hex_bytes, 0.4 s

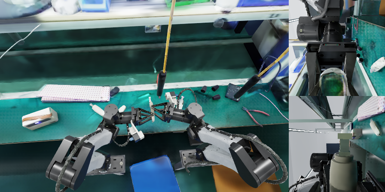R 41 688 300, -97 0 24, 0 100 -1, 48. L 28 693 268, 100 1 8, -1 100 -2, 32. Camera 895, 0 88 48, 100 0 0

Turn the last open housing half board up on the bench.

8118177997DF8247FF61B7ED8067AD7F77F27F5B52
